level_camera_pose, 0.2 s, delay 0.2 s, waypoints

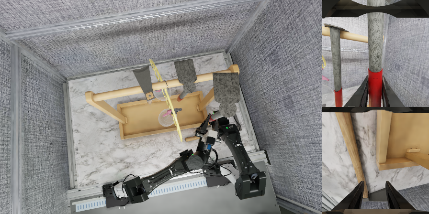R 309 1081 128, 0 98 19, -16 -19 97, 47. L 208 719 124, 23 -35 91, 96 -9 -28, 26. Camera 1168, 0 97 23, 100 0 0
R577770282500598519484481597047 L552680281523465591596491472026

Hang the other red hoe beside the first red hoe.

R580776274502600504480497598048 L551700305505467594600500495000
